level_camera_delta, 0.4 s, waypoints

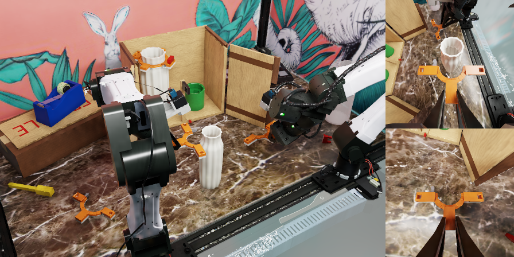R 232 720 875, -33 80 50, 77 -7 63, 20. L -47 626 738, 66 71 24, 35 -1 -94, 20. Camera 797, 0 62 78, 100 0 0

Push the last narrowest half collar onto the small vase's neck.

R475481471491452499488 L500500500500500500488
